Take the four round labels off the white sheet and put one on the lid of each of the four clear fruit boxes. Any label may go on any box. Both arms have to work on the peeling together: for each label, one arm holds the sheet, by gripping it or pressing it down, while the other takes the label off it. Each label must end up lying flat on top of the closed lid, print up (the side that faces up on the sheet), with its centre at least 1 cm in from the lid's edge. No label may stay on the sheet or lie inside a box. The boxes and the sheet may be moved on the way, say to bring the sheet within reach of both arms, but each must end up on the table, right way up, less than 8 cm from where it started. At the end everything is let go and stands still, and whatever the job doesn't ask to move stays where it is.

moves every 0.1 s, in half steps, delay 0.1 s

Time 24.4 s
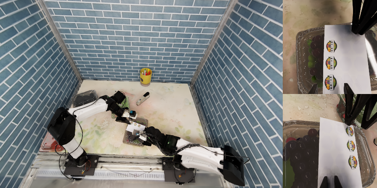C550 R502693323443563552530458585008 L487689341561577482469502405033

R519520500500502488500 L500494500
R516520499498502489500
R515520498498502489500
R514518496496502490500
R514518496496502490500
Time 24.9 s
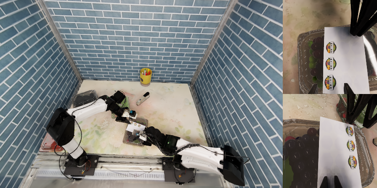C550 R503693323443564552529456585008 L487688340562577483469503405033

R514518496496502490500
R511518495496500493500
R511518495496500493500
R510516494496500493500
R510518494496500493500
R510516494496500493500
R510516494496500493500
R508516495496500493500
R508516495496500493500
R510516494496500493500
R510516494497498495500
R508516495497498495500 L502518503497500502500
R508516495497500495500 L506536506494500506500
R510516494497500495500 L504548507491500508500
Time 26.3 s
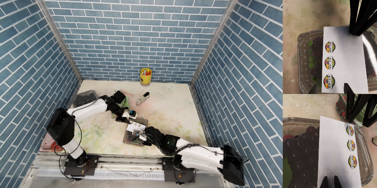C550 R503693324445564553529456585008 L487688341562577483469504405033

R510516494495500496500 L502560503487500510500
R510516494497500495500 L499554503487500510500
R510516494497500495500 L498540501491500508500
R508516495497500495500 L498530501494500506500
R510516494497500495500 L498524501496500505500
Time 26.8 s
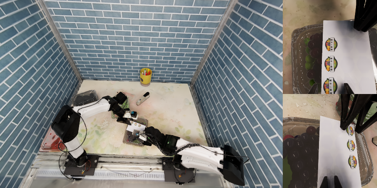C550 R503693324445564553529456585008 L488694341560578479469499405033

R508516495497500495500 L498524501496500505494
R508516495497500495500 L497522499496500505494
R508516495497500495500 L497522499496500505488
R510516494497500495500 L497520499496500505488
R508516495497500495500 L497514499498500504488
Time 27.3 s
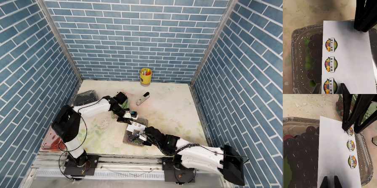C550 R503693324445564553529455585008 L488694341560577479469499405022

R508516495495498496500 L493510497498500504489
R508516495495498496500 L493500497501500502491
R507516493495498496500 L494488499506500499494
R507516493495500496500 L496470500510500494494
R508516495495500496500 L498452501515500491504
